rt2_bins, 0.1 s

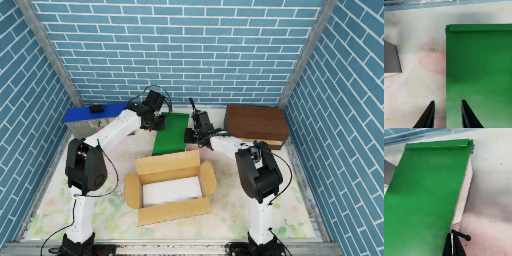R 474 -56 90, 58 40 -71, 21 -91 -35, 0. L 493 92 140, 52 -4 -85, -8 -100 1, 32. Camera -132 -48 875, 64 -2 -77, -1 -100 2

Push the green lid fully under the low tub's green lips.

0 124 118 131 130 129 130 255 128 128 128 128 128 128 169
